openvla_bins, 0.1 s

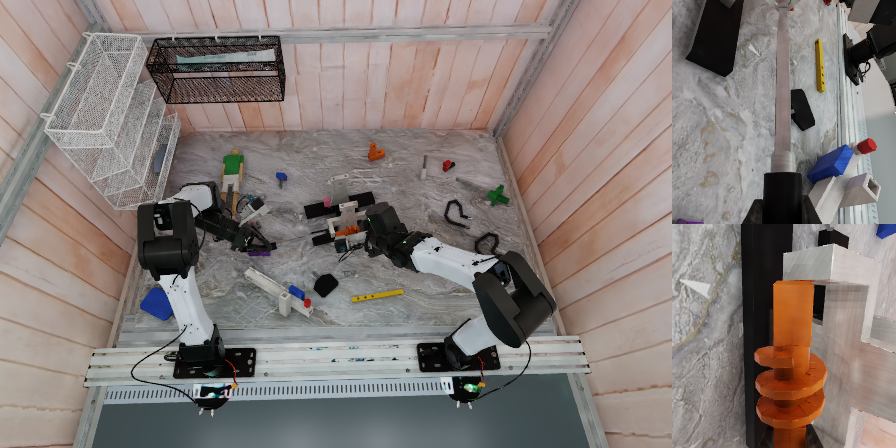R 77 15 1002, -34 -19 92, -21 -94 -27, 16. L -187 61 982, 87 42 26, 17 24 -96, 20. Camera 966, -1 -49 -87

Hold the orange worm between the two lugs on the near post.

127 126 128 129 128 129 0 128 128 128 128 128 128 0
